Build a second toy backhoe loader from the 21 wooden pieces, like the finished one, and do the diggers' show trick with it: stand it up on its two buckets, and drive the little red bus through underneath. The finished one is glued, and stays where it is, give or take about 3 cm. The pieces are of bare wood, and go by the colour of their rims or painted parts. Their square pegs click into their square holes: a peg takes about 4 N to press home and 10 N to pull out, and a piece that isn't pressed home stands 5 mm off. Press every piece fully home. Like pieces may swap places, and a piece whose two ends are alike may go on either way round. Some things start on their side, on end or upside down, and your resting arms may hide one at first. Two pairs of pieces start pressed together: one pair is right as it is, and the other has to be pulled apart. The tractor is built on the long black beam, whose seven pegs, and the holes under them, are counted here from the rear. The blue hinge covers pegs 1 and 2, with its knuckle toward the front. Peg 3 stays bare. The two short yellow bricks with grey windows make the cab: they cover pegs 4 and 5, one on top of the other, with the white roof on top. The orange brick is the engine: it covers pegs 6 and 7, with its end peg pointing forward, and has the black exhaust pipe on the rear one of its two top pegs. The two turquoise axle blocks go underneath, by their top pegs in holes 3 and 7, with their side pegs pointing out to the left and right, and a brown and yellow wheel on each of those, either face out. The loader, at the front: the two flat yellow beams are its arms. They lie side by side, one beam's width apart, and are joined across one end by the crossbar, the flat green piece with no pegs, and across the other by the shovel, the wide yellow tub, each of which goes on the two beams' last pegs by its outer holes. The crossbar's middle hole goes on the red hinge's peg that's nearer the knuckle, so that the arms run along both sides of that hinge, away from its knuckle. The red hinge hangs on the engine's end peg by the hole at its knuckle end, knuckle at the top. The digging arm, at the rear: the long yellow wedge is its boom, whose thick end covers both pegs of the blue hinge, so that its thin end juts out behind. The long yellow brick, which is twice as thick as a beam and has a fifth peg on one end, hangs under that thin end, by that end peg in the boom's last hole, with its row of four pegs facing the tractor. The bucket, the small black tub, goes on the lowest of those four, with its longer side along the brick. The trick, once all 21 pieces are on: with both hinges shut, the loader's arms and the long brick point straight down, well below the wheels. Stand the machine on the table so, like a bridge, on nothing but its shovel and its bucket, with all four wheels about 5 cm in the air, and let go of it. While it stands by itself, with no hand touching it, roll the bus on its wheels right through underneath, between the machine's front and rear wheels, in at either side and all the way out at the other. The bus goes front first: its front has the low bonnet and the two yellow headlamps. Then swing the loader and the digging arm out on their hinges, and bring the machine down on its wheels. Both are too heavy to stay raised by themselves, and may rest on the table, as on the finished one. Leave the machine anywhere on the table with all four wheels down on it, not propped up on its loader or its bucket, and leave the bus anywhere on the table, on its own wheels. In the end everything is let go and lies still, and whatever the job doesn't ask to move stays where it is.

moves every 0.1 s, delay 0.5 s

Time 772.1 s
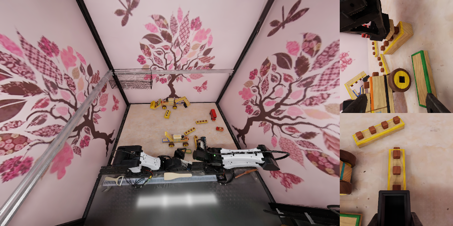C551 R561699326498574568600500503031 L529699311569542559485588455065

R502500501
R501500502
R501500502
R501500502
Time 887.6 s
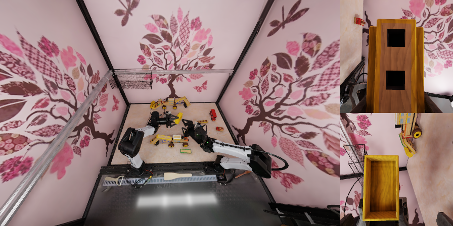C551 R528665360443518580505598481092 L516661361600498510496402518052

R500491505503503502500 L502502489501504500490
R500492505502503502500 L502502489501503500490
R499494504502502501500 L502502490501503500490
R499494503 L501500493
R499493502 L500498496
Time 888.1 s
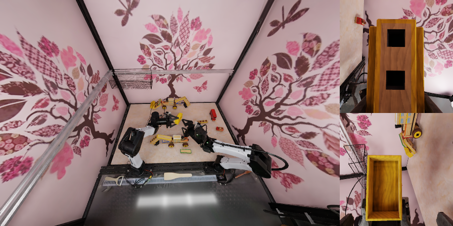C551 R528665360443518580505598482092 L516662361600498509496402518052

R499494502 L500498496
R499494501 L500498496
R499494501 L500498496
R499494501 L500498496
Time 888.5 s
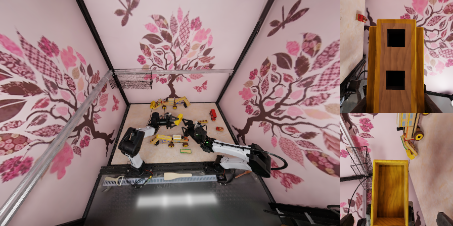C551 R528665361445517582503598482092 L517663359600498507497402519052

R499494501 L500498497
R499494501 L500498497
R499494501 L500497497
R499494501 L500498498
R499494501 L500498498
R499495501 L500498498
R499498501 L500498498
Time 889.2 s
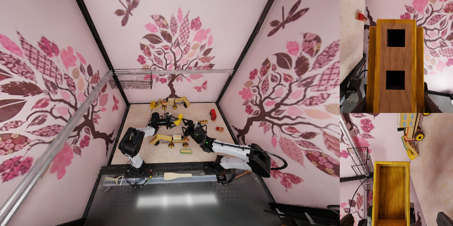C551 R529665361445516582503598483092 L517663359600498507497402519052

L500498498
L500498498
L500498498
L500498499
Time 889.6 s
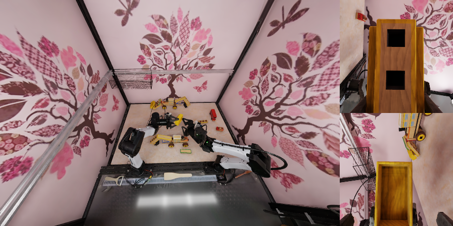C551 R528663361445515582502599483092 L517663359600498507497402519052

L500497499
L500497499
L500497499
L500497499
L500497500
L500497500
L500497500
L500497499
L500497500
L500497500
L500497500
L500497500
L500497500
L500497500
L500498500
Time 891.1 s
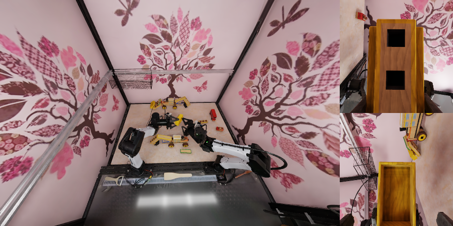C551 R528663361445515582503599484092 L517663358600498506497402518052

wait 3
R500501505
R499501510499500501500
R495502519
R492501526499498502500
R489501526500497503500
R486500522501497503500
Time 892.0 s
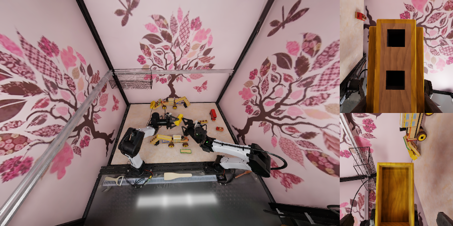C551 R528663361445515582503599484092 L517663358600498506497402518052

R487498515501496503500
R489495511502497503500
R493494508502498503500
R494495506502498502500
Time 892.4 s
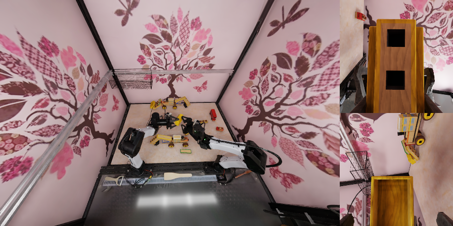C551 R527666369447518583504598481092 L517663358600498506497402518052

R497497504
R499497503
R499497501
R499498501
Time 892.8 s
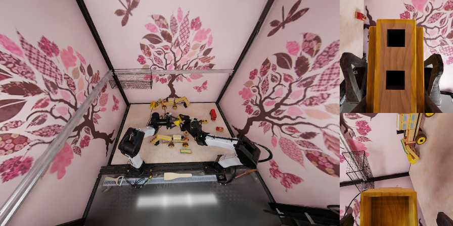C551 R523666373446517582503598482092 L517663358600498506497402518052

R499498501
R499498501
R499498500
R499498500
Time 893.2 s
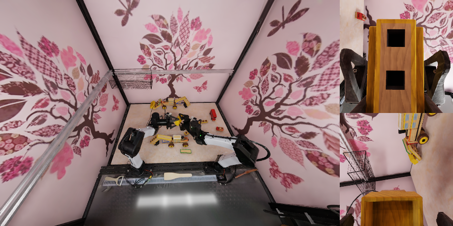C551 R523666374445516582502598482092 L517663358600498506497402518052

hold
hold
hold
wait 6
R501501500499500500460
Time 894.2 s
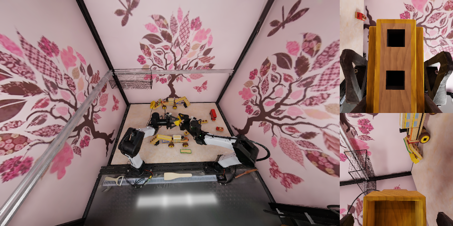C551 R522665375444515582502598483092 L517663358600498506497402518052

R501501500499500500460
R501501500499500500460
R500500500500501500460
R500500500500501500460
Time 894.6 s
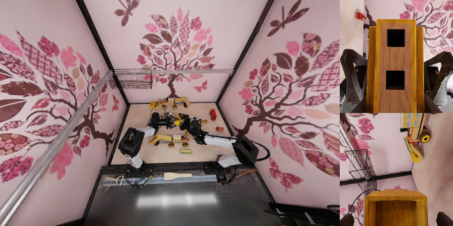C551 R522665375444515582502599483092 L517663358600498506497402518052

R500500500500501500460
R500500500500500500460
hold
hold
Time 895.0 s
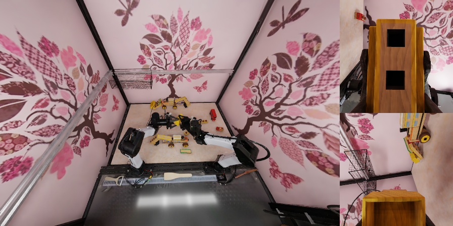C551 R522665375444515581502598483052 L517663358600498506497402517052

hold
hold
L500500500500500500514
L500500500500500500513
L499500500500500500513
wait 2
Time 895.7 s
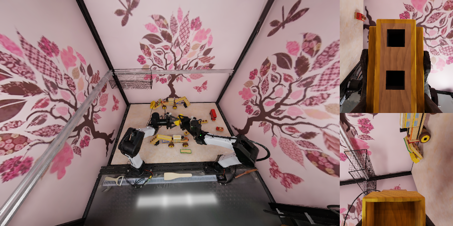C551 R522665375444515581502598483052 L517663358600498506497402517052

hold
L492500500
L484500501
R506494503500502500490 L473501500
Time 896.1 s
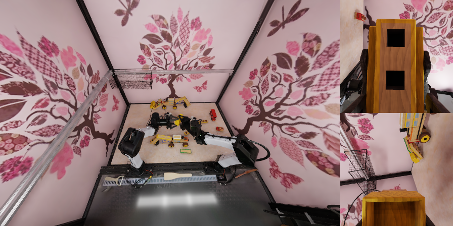C551 R522665375444515581502598483052 L517662358600498506497402517064

R512489507500504500490 L465502499
R527476514500508500490 L477501505497497501500
R539463518500512500490 L494499511495494502500
R553449517501515500490 L523500522492488503500
R561445514500517500490 L545500534491483505500
R568450507499518498490 L561507539492478508500
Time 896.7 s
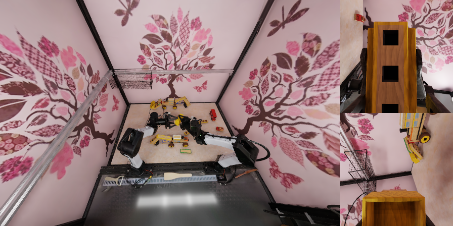C551 R523666376445516582502598482052 L511661360600497508496401516065

R571457501497519497490 L564521543490474511500
R569465493495518496490 L562539540489470515500
R567468487495517497490 L559547536490468518500
R553489486495513497490 L556550526494467521500
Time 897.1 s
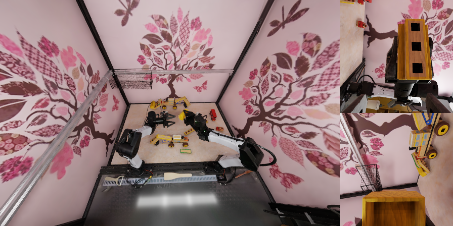C551 R535654382455513588498599484052 L512659363599498514496402518065

R540508487495510497490 L553550519498467523500
R522524492494506497490 L547551509502467525500
R512532496494503497490 L542552501505467526500
R506528497495502498490 L533554491508467527500
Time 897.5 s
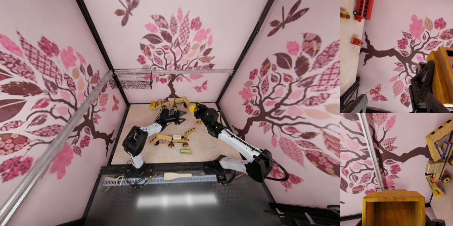C551 R560634384475511596494599487052 L539661371594509534501403524065

R504517497497501499490 L526554483511468528500
R503507497 L515558483512472525500
R503504497 L507560485512475522500
R503504497 L496558496509481516500
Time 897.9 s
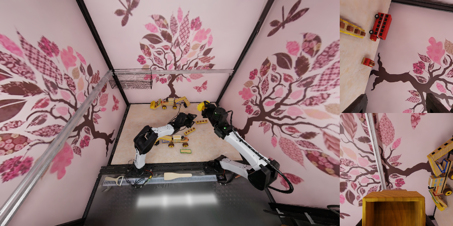C551 R570634381483513598494599486052 L561672369579527555515404525065

R502504496 L491552504506486511500
R502504496 L490537509504490505500
R502504496 L492527510503493502500
R502504496 L494520507502495501500
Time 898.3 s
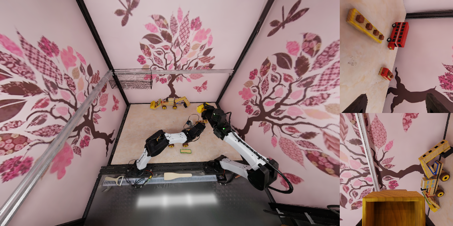C551 R570638381484516597495598483052 L573684359561535571530407520065

R502504496 L493519506501496502500
R502504496 L493518505501497503500
R502504496 L493518505500497503500
R501503497 L493519505500497503500
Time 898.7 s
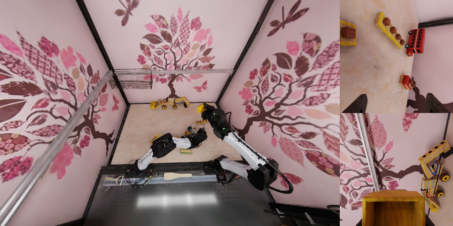C551 R570638381484516597495598483052 L574698357549536579537409519065

R501502498 L492519505500497503500
L492519505500497503500
L492520505500497504500
R500502500 L492520504500498504500
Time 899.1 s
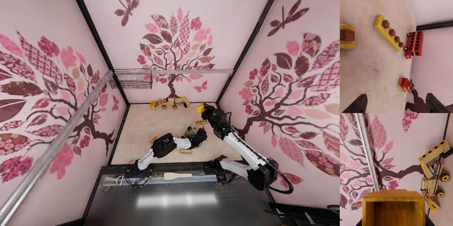C551 R571638381484516597495598483052 L574697358549535580536408518065

L492521504499498504500
L493521504499498504500
L493521504499498504500
L493521503499498504500
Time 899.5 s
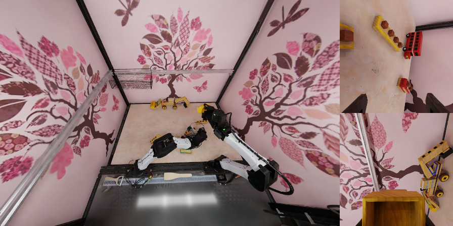C551 R571638380484516597495598483052 L574697358549534580535408518065

L500500500500500500500
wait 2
L499501502
R500499500 L497504504
R500498500 L495506506500498501500
R500498500 L494508506
R500498500 L495510505500498502500
R500498500 L495512505
L494514504500498503500
R500498500 L494514504500498503500
R500498500 L494513504500498503500
R500498500 L494513504500498503500
R500498500 L494514504499498503500
L494514504500498503500
L494513504500498503500
L494513504500498503500
L494514504500498503500
L494514504500498503500
L494513504500498503500
L494513504500498503500
L494513504499498503500
L494513504500498503500
L494514504500498503500
L494513504500498503500
L495513504500498503500
L494514504499498503500
L494514504499498503500
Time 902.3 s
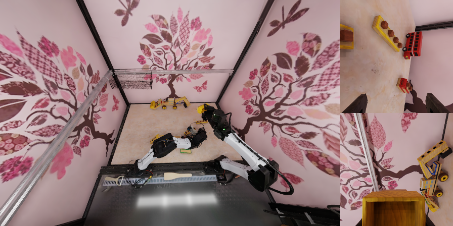C551 R571638380484516597495598483052 L574697358549534580535408518065

L494513504500498503500
L494514504500498503500
L494514504500498503500
L494513504500498503500
L495513504500498503500
L494514504500498503500
L494513504500498503500
L494514504500498503500
L494514504499498503500
L495514504499498503500
L494513504500498503500
L494513504500498503500
L494513504500498503500
L494514504499498503500
L494513504500498503500
L495513504500498503500
L495513504500498503500
L495513504499498503500
L495513504
L495513504
L495513504
R499500500500500499490 L493517504499498503500
R497501499501499499490 L492520505499498504500
R498501499 L493520504499498504500
L493517503499498503500
L494514501
L495510500
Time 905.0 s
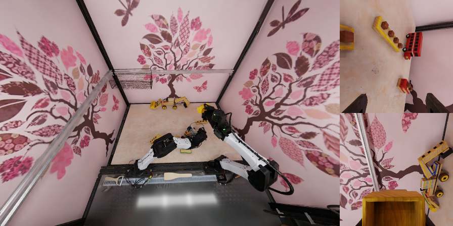C551 R571638380484516597495598483052 L574698358548534581535408518065

L495509501
L495509500
L495509500
R499502500 L495509500
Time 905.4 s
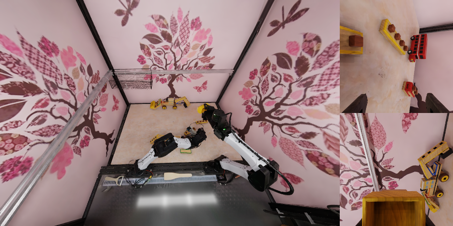C551 R571638380484516597495598483052 L573701359546536581537409519065

R499503500 L495509500
R499504500 L495509500
R499504500 L496508500
R499504500 L498504501
